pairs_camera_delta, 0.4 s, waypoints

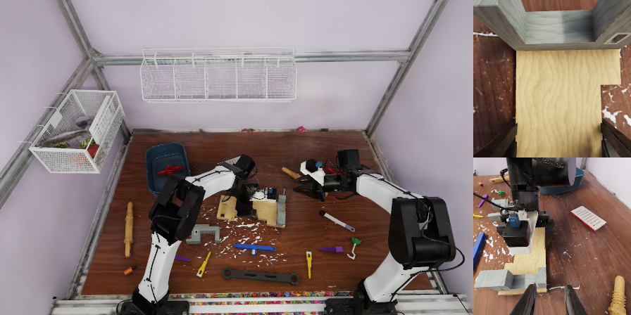R 209 96 888, -87 12 47, 23 -77 60, 27. L 72 191 966, 49 61 62, -16 76 -63, 77. Camera 886, 0 -63 -78

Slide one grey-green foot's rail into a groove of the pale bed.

R: position x=-2 y=+0 z=-10 rotation rx=-0.6 ry=-1.9 rz=-0.4 grip=-1 | L: position x=+3 y=-2 z=+2 rotation rx=+1.0 ry=+0.2 rz=-0.7 grip=-14
